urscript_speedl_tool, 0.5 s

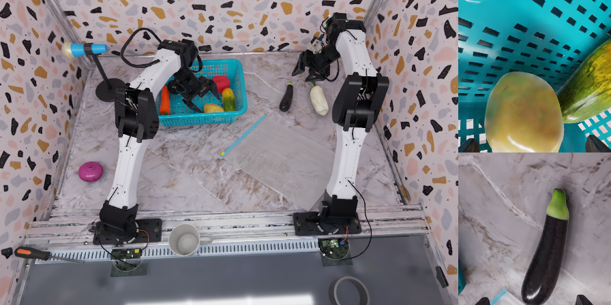R 262 722 700, -41 89 18, 90 43 -7, 55. L -69 774 610, 52 84 -16, 72 -33 62, 77. Camera 842, 0 88 47, 100 0 0

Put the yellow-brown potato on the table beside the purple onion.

speedl(in_tool([0.000, -0.001, -0.001, 0.01, 0.00, 0.01]), a=5) # right
rq_move(99) # right
speedl(in_tool([-0.001, -0.003, 0.033, 0.01, 0.00, -0.01]), a=5) # left
rq_move(38) # left
